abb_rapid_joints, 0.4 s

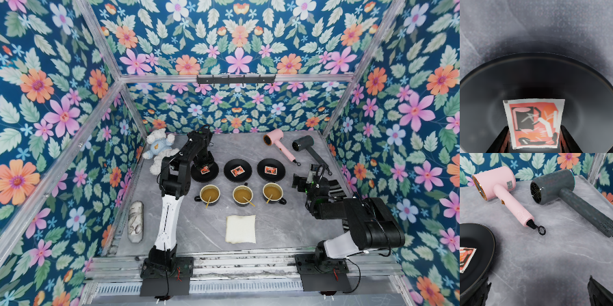R joints -1 85 18 45 6 6, 369 -323 80, 91 -10 -41, -12 -99 -3, 96. L joints -15 138 122 -71 -1 -39, 462 192 36, 2 2 -100, 42 -91 -1, 45. Camera -126 67 876, 64 -2 -77, -2 -100 0
T_ROB_R: MoveAbsJ [-0.6,85.2,17.8,45.0,5.7,5.9], vmax, fine, tool0;
T_ROB_R: g_MoveTo 96.2;
T_ROB_L: MoveAbsJ [-14.7,138.1,121.8,-71.2,-0.9,-38.9], vmax, fine, tool0;
T_ROB_L: g_MoveTo 44.7;

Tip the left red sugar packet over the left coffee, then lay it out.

T_ROB_L: MoveAbsJ [-20.2,113.9,96.8,-52.5,-13.1,-36.5], vmax, fine, tool0;
T_ROB_L: g_MoveTo 39.9;
